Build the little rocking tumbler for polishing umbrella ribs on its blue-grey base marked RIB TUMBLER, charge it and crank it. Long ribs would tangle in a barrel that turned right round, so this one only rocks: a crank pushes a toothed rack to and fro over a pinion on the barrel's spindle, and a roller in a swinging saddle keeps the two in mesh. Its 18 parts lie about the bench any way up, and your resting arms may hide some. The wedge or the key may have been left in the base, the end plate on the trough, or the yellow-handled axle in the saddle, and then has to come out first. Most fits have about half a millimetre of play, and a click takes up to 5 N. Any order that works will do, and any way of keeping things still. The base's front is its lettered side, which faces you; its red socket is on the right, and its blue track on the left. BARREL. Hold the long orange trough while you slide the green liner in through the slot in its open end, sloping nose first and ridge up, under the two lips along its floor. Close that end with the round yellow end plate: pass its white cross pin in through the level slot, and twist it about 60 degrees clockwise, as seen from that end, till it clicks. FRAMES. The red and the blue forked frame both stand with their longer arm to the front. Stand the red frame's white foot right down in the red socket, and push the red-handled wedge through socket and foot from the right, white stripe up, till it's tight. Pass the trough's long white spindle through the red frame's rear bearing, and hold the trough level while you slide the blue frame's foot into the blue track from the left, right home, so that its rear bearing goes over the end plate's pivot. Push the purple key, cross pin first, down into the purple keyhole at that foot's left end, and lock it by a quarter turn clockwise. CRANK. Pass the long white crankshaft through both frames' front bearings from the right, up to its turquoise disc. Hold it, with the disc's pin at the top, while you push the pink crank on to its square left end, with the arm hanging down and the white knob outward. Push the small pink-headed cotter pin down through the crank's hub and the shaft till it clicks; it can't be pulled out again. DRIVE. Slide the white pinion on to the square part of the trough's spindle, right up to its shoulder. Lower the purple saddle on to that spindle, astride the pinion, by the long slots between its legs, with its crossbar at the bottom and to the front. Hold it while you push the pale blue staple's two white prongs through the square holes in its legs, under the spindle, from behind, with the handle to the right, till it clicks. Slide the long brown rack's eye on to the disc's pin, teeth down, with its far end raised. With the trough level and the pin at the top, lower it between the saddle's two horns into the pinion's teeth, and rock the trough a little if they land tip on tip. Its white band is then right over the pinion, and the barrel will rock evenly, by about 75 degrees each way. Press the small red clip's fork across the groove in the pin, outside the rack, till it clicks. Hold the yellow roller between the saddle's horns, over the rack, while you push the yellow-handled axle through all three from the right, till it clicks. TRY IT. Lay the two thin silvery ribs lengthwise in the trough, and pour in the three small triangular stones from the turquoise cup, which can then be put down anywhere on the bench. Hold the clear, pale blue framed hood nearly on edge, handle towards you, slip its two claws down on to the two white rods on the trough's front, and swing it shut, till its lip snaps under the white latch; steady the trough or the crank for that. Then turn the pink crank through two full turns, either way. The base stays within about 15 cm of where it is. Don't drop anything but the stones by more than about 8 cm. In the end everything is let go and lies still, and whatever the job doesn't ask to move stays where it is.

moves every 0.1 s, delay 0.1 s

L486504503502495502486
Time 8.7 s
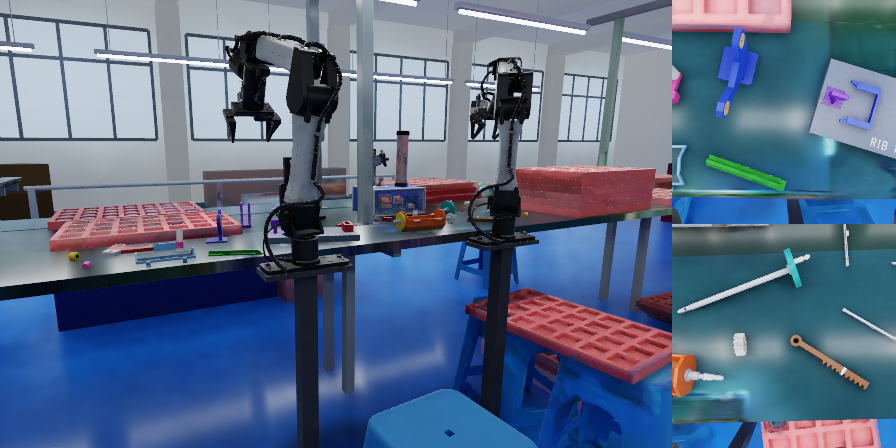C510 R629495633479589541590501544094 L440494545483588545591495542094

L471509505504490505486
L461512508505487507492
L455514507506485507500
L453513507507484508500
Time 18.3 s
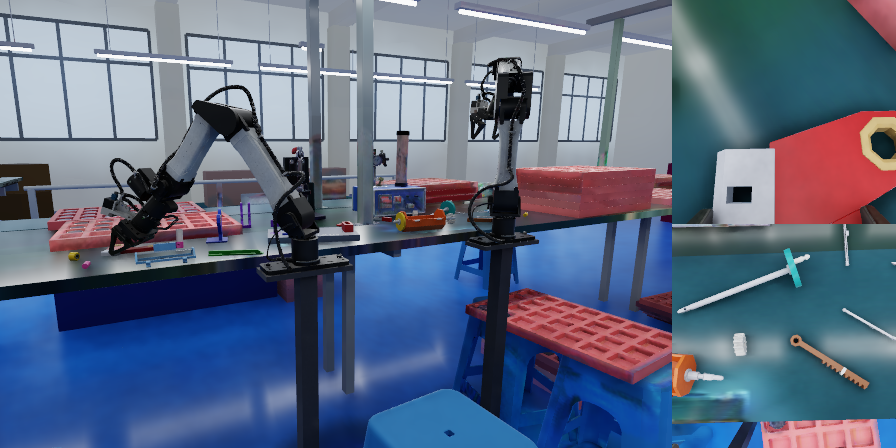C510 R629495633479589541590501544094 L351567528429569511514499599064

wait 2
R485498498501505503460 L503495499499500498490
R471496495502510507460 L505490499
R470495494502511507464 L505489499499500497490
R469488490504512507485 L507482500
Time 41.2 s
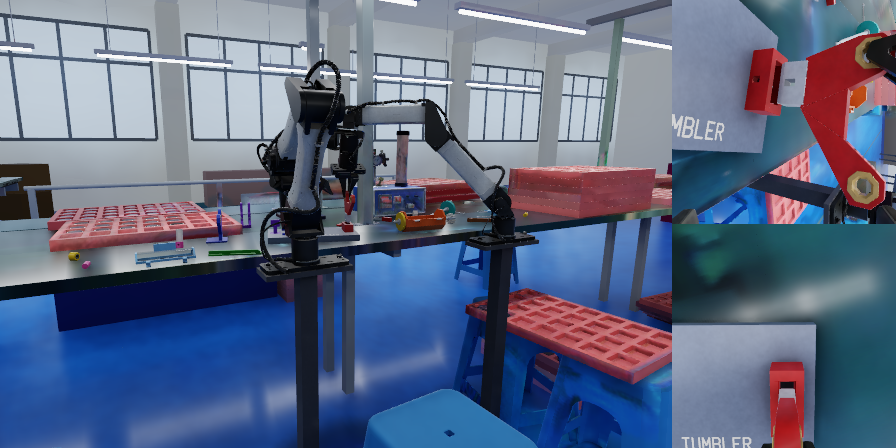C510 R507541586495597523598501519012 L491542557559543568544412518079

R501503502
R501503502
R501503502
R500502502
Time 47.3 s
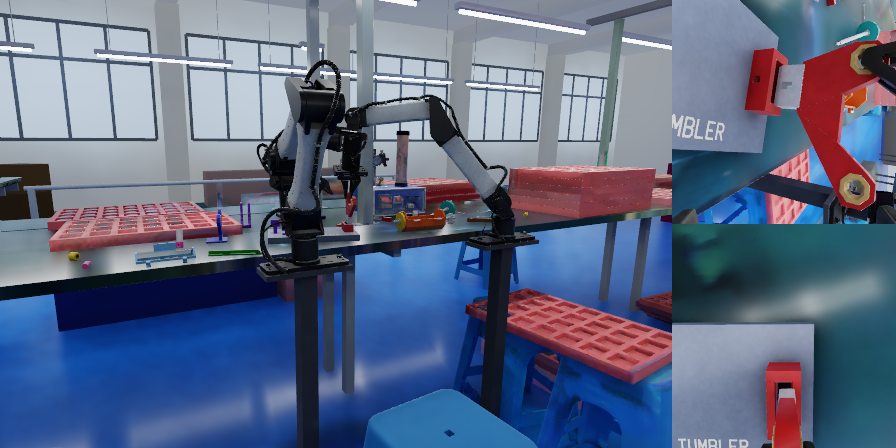C510 R508542586492597524598503519012 L491542557559543568544412518079

R504542496496500490490
R505545495496500490490
R505545496496500489490
R505545496496500489490
R505545496496500489490
R505545496496500489490
R505545496496500489490
R505545496496500489490
R505545496496500489490
R505545496496500489490
R505545496496500489490
R505542497496500490490
R505539497496500490490
R505536497497500491490
R505535497497500491490
R505532497497500492490
R504529498497500492490
R504526498498500493490
R504525497498500493490
R504522498498500494490
R503519499498500494490
R503517499499500495490
R503515499499500495490
R503512499499500496490
R504509500499500496490
R504507499499500496490
R504506499499500496490
R502504500499500496490
R500502501499500496490
R497500502
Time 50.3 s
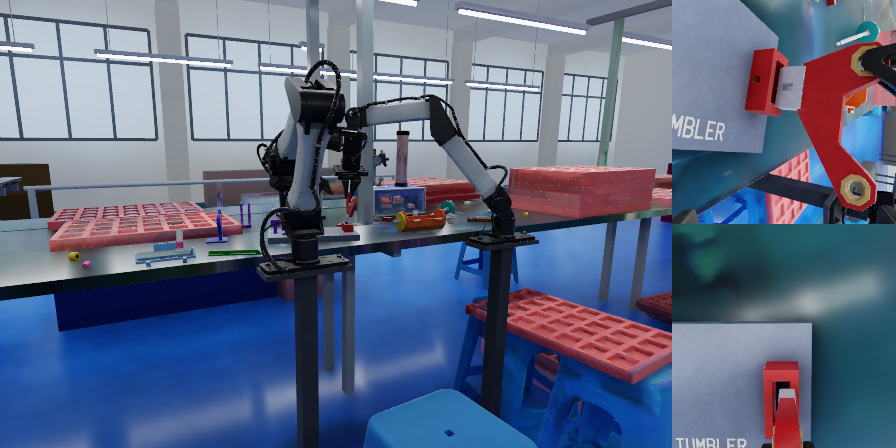C510 R509541585493597524598502519012 L491542557559543568544412518079

R492501503
R493509504500501496490
R496516503499501495490
R499519502499501494490
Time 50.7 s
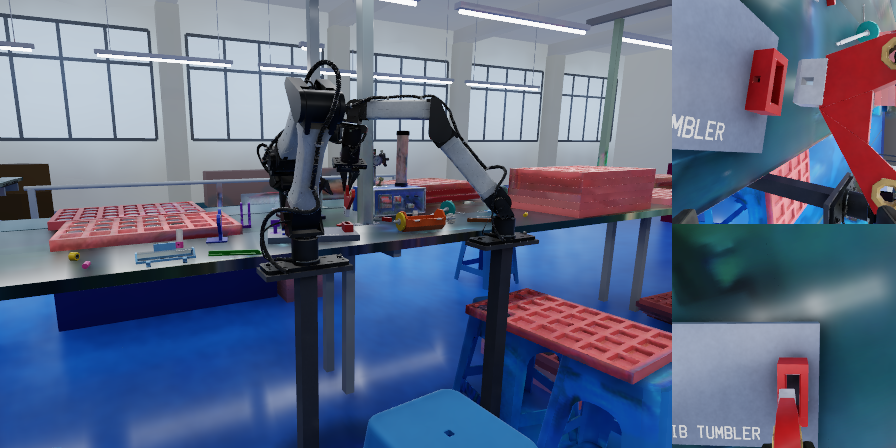C510 R507537586491597524598505519012 L491542557559543568544412518079

R499518502500501495490
R498517503500501496490
R497516503500501496490
R497516503500501496490
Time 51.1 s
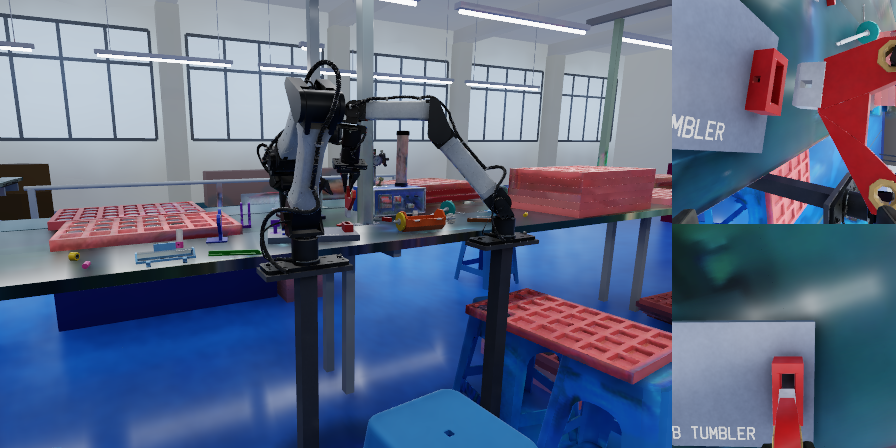C510 R508537586492597524598503519012 L491542557559543568544412518079

R497514503500501497490
R499509502
R500502502
R500499502
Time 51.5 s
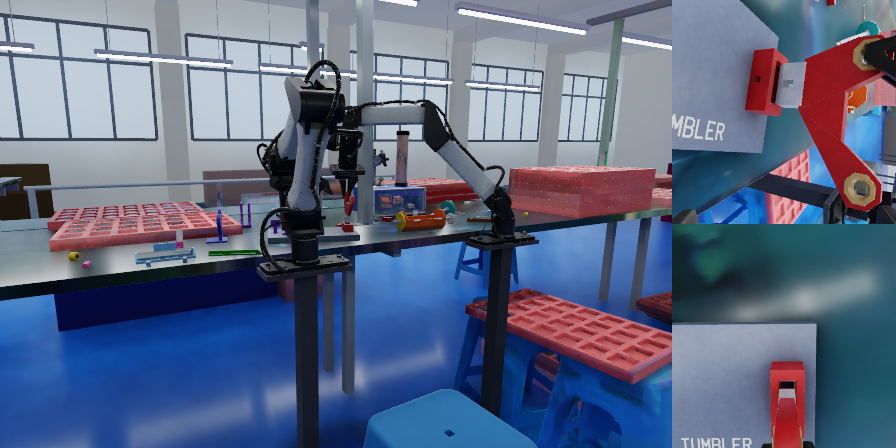C510 R507541586495597524598500518012 L491542557559543568544412518079

R500499502
R500499502
R500499502
R500499502
R500499502
R500499502
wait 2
R499500501
R498501501
R498503501
R498504500
R499505500
R499506500
R500506500
R501505500
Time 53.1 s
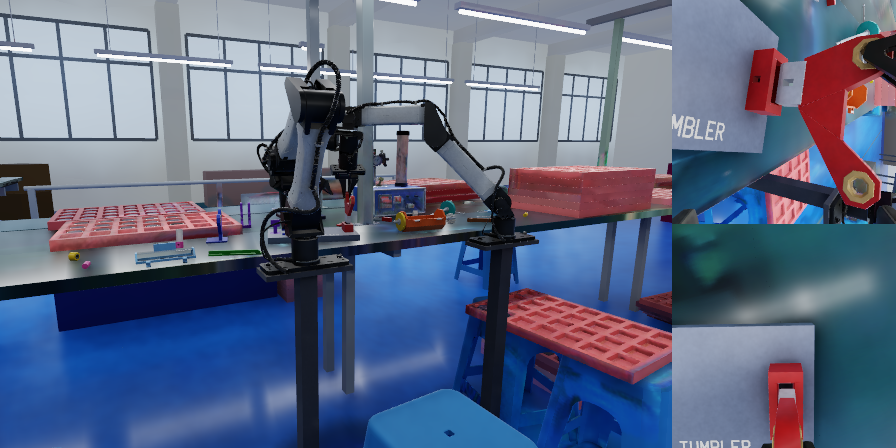C510 R508542586496597524598499518012 L491542557559543568544412518079

R500503499
R500502498500500500490
R499502498
R497502499
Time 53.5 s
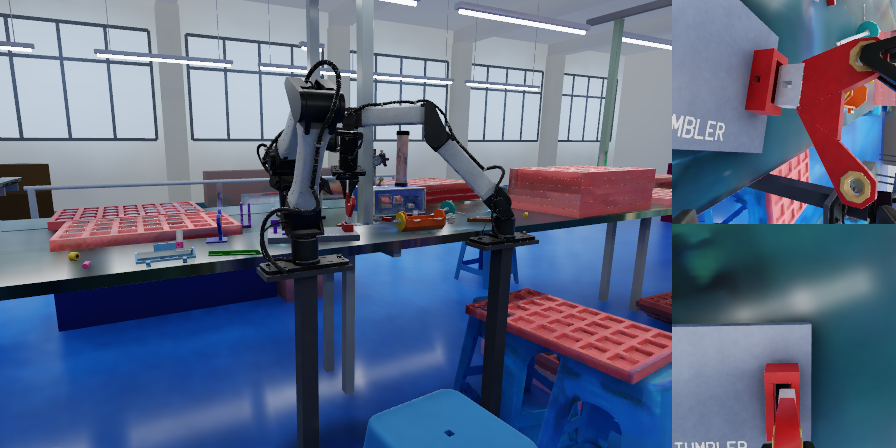C510 R508542586496597524598499518012 L491542557559543568544412518079

R496502501500499501490
R495502502
R496502502
R497502502500500502490
R498502500
R497503498
R496506498
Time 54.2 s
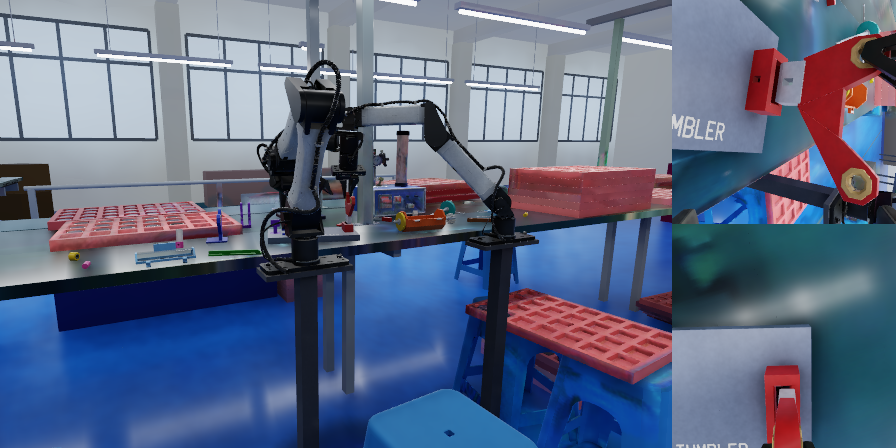C510 R508542587496597524598500517012 L491542557559543568544412518079

R496508498
R495510498
R495512498
R495515498
R495517498
R495519498
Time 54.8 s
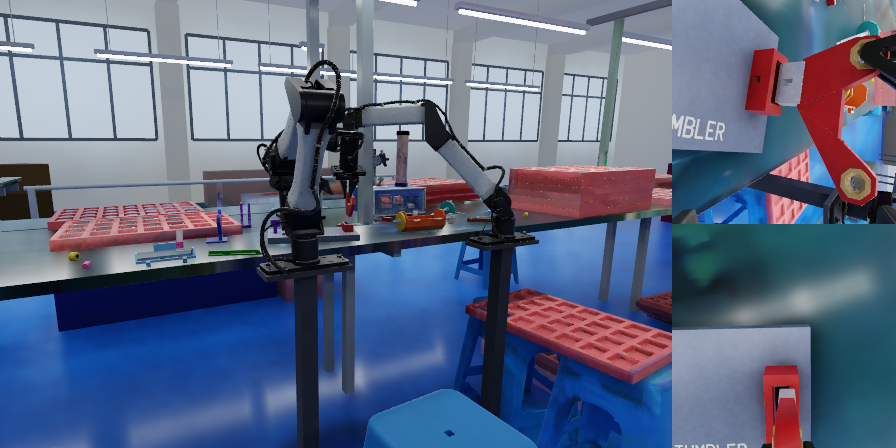C510 R508542587496597524598500517012 L491542557559543568544412518079

R495522498
R496525498
R497527497499499498490
R498529496498499497490
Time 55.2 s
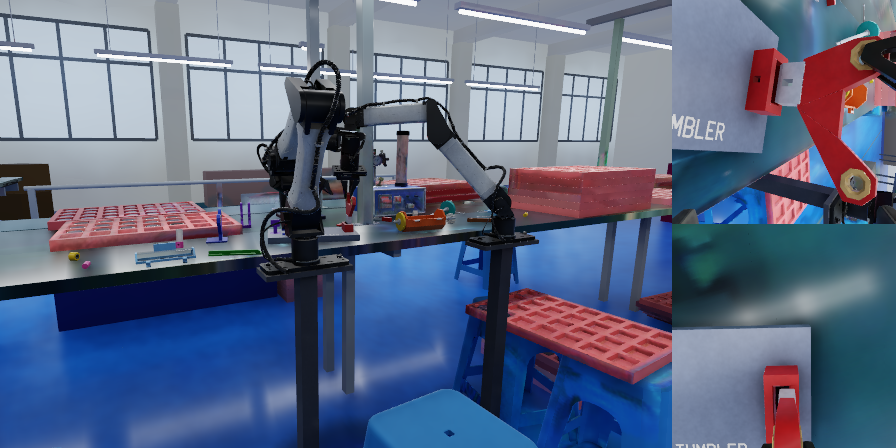C510 R508542586494597524598501517012 L491542557559543568544412518079

R499531496498499495490
R500534495497499494490
R501537495497499494490
R501538494497499493490
R502540494497499493490
R500500500500500500490
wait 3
R496500498
R494499496500498499490
R494499496
R498501495
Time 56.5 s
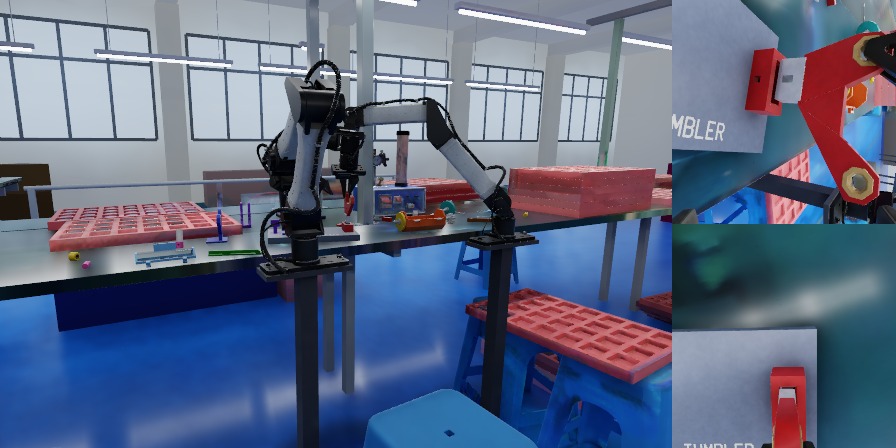C510 R506541587492597525598504517012 L491542557559543568544412518079

R503503495500498497490
R504503495500498497490
R503503495500498497490
R503503495500498497490
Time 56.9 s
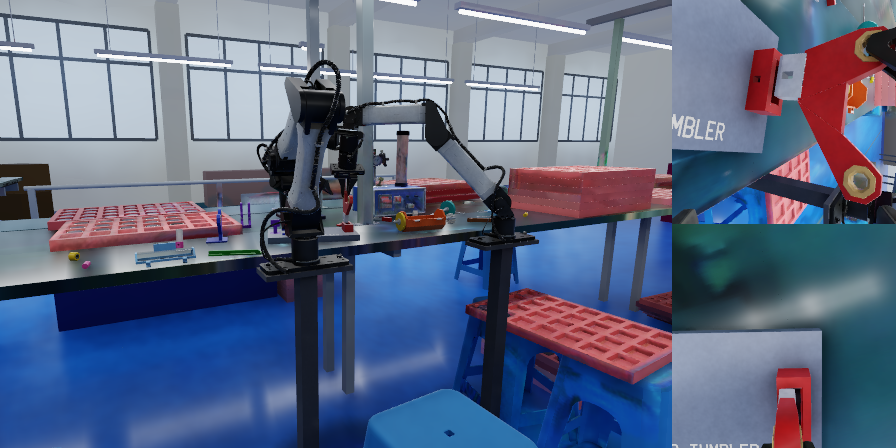C510 R506541587493597525598503517012 L491542557559543568544412518079

R503503496500499497490
R502503497
R501502497
R499501498
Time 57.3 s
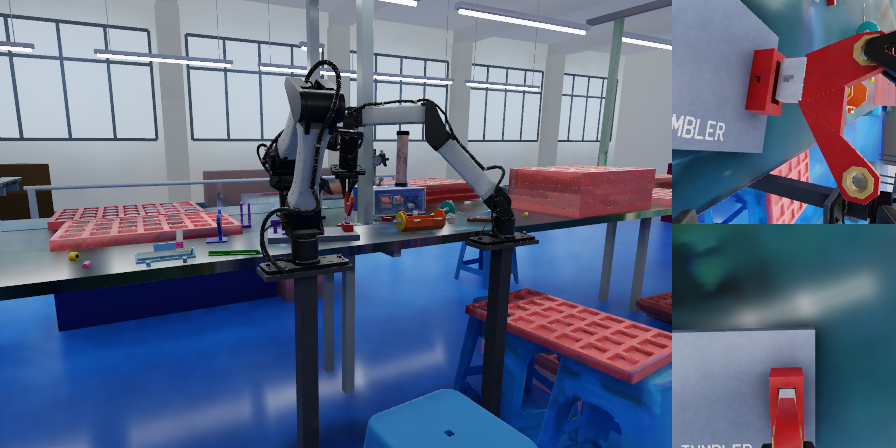C510 R507542587495597524598500517012 L491542557559543568544412518079

hold
hold
hold
R499500500
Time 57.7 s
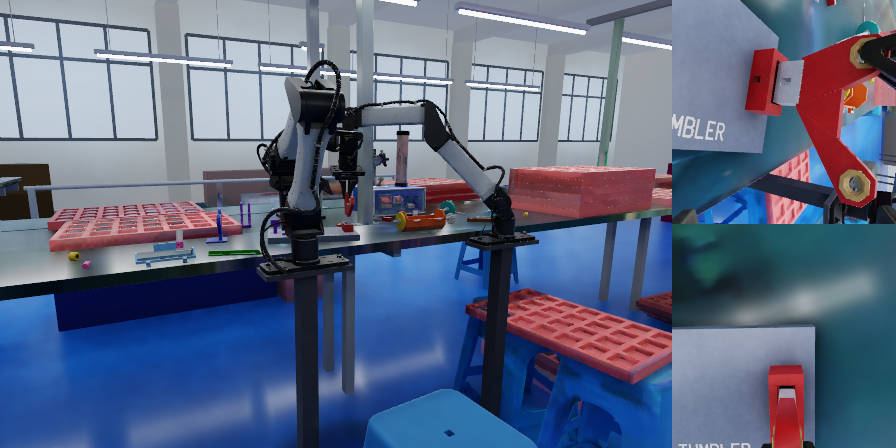C510 R507542586495597524598500518012 L491542557559543568544412518079

R498502500500500501490
R499503500
R499503500
R500503500
R502503499
R502503499500500500490
R501502498
R500500499
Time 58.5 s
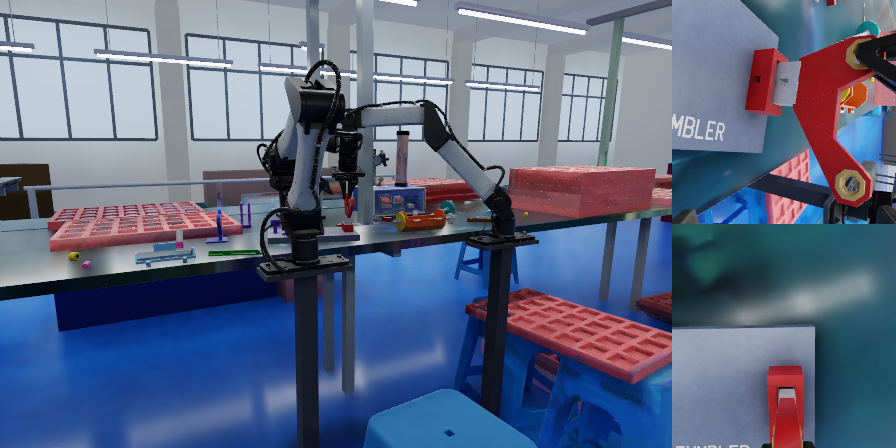C510 R507543586496597524598500518012 L491542557559543568544412518079

R499500500
R499500501
R498499503
R499499503
R500500503
R501501501
R501501499499500501490
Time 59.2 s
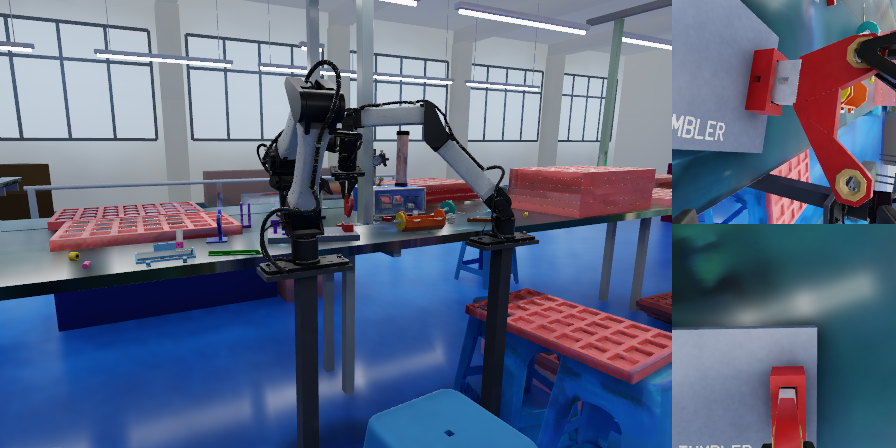C510 R507543586495597525598500518012 L491542557559543568544412518079

R500503500
R499506501
R499508501
R499511501
R497512501
R498511500
R498510501
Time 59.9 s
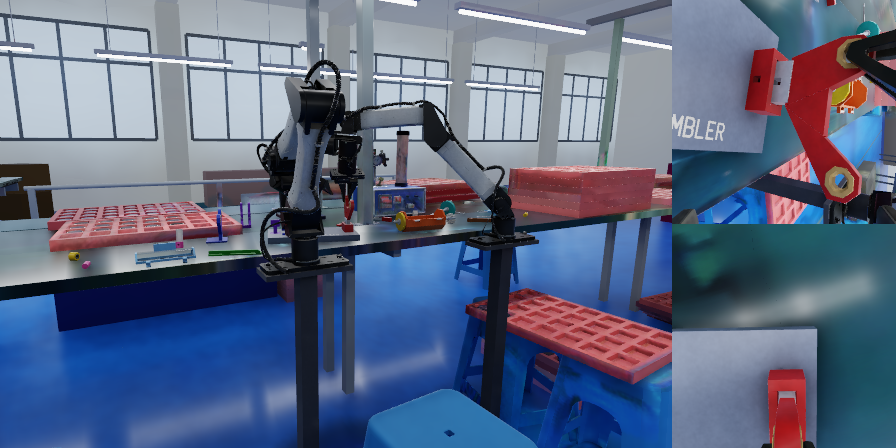C510 R507545586496597525598499518012 L491542557559543568544412518079

R499510500
R499510500
R501509499498500501490
R503507498498500500490
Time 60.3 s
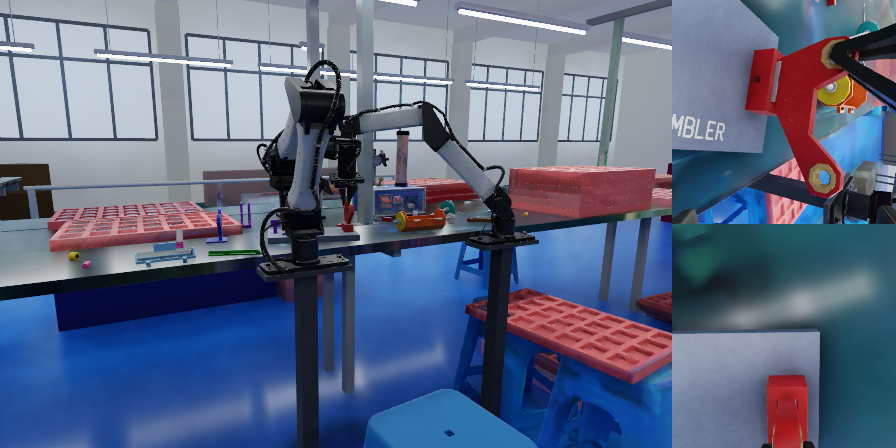C510 R507548586497597525598499518012 L491542557559543568544412518079

R504509497497500499490
R505511497497500498490
R506514496497500497490
R506515496496500497490
R507517496496500497490
R507520496496500496490
R508521496496500496490
R507521496496500495490
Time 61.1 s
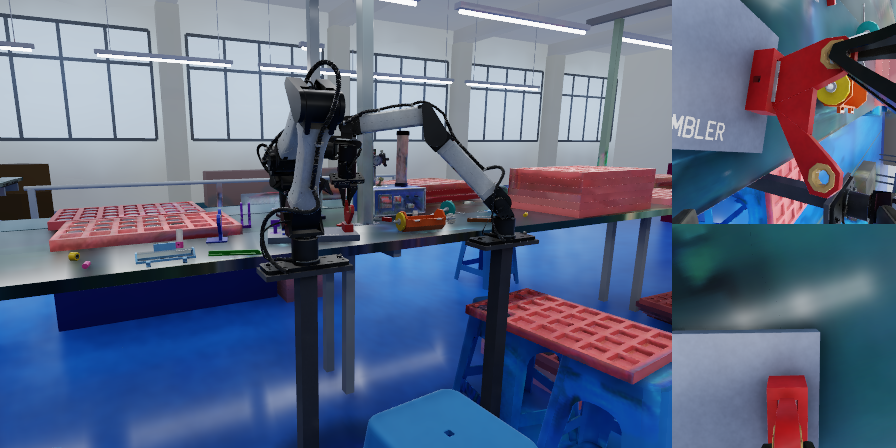C510 R507548586497597525598499518012 L491542557559543568544412518079

R507521496496500495490
R507520496496500495490
R507520496496500495490
R507520496496500495490
R507521496496500495490
R507520496496500495490
R507521496496500495490
R506514498498500497490
R504508500499500498490
R502503501500500499490
R499497502501500501490
R499497501
R499498501
R499498501500500501514
R499498501500500501514
R499498501500500501512
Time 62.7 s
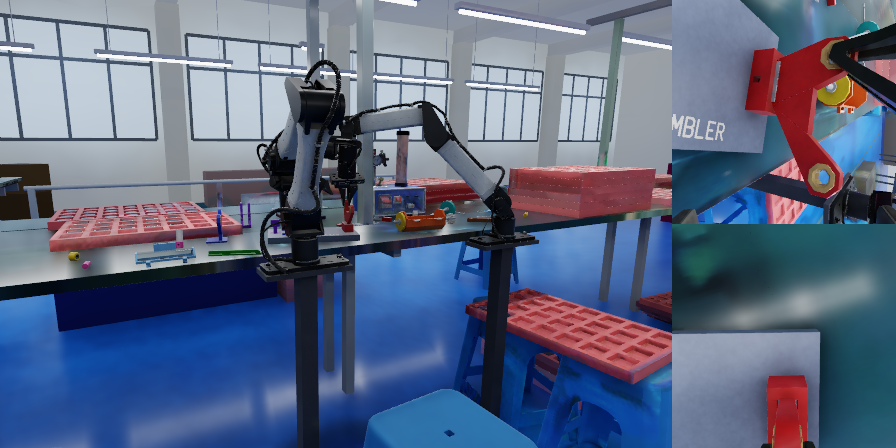C510 R507548586496597525598499518024 L491542557559543568544412518079

R499498501
R499498501
R499498501
R499498501
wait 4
R502489496
R504479491499499499500
